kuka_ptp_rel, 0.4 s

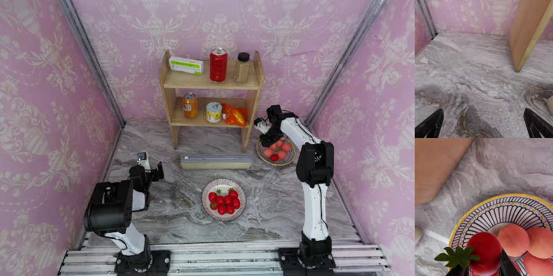R joints 7 132 116 -59 -2 -27, 510 -247 81, 26 5 -96, 54 -84 10, 31. L joints 6 94 20 53 4 -2, 385 333 81, 93 3 -36, 5 -100 5, 94. Camera -135 73 885, 65 -1 -76, -2 -100 0

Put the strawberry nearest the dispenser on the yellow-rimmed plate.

R: PTP_REL {A1 -0.10, A2 2.86, A3 0.30, A4 2.17, A5 0.77, A6 -2.87}
R: GRIP(26.8)
